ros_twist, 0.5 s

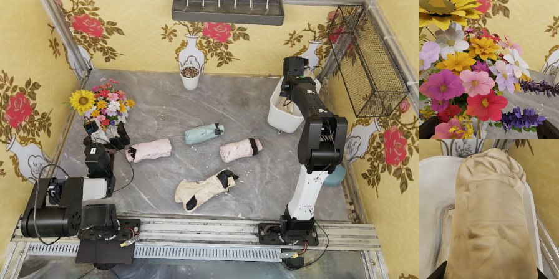R 512 -374 164, 54 -48 -69, -45 -86 25, 66. L 322 341 144, 98 17 -11, 19 -96 20, 91. Camera -191 -14 927, 52 -1 -85, 2 -100 3

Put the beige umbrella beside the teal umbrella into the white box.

right_twist: {linear: {x: -0.013, y: 0.002, z: -0.115}, angular: {x: 0.00, y: 0.06, z: -0.01}}
right_gripper: {position: 0.026}
left_twist: {linear: {x: 0.000, y: 0.000, z: 0.000}, angular: {x: 0.00, y: 0.00, z: 0.00}}
left_gripper: {position: 0.091}
